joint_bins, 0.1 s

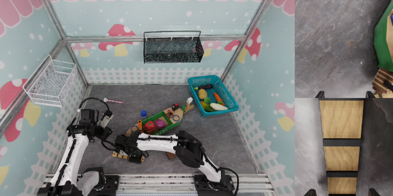R joints 73 129 102 -61 0 -8, 129 110 26, 0 1 -100, 99 -16 0, 54. L joints 5 59 46 -51 17 32, 241 278 144, 43 -25 -87, -50 -87 0, 42. Camera -118 47 886, 63 0 -78, 0 -100 0

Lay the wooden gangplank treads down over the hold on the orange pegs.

128 128 128 128 128 128 148 128 128 128 128 128 128 115
